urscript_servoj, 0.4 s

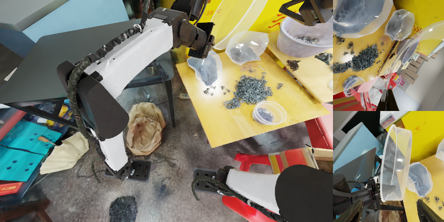R joints -22 89 108 -53 -46 11, 403 -233 418, 80 45 -39, 18 -81 -55, 76. L joints -30 117 115 -35 18 -96, 467 -133 267, 49 -65 -58, 60 -23 77, 3. Camera 44 -36 548, 43 15 -89, 12 -99 -11
servoj([-0.3925, 1.5548, 1.8907, -0.9318, -0.8037, 0.1915]) # right
rq_move(47) # right
servoj([-0.5304, 2.0396, 2.0024, -0.6188, 0.3184, -1.6756]) # left
rq_move(247) # left

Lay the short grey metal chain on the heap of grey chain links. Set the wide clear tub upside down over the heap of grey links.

servoj([-0.3851, 1.5679, 1.8845, -0.9211, -0.8097, 0.2005]) # right
servoj([-0.5302, 2.0353, 2.0002, -0.6231, 0.3140, -1.6745]) # left
rq_move(253) # left
